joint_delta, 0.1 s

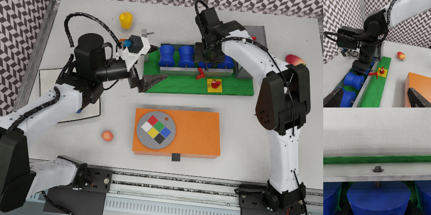R joints 28 136 113 -52 8 22, 471 -76 38, 29 1 -96, 7 -100 1, 55. L joints -14 79 39 22 52 14, 321 86 230, 37 -91 -18, -93 -38 1, 88. Camera -11 50 799, 33 2 -94, 10 -99 1

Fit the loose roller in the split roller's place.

R499506504493494500459 L500500500500500500501
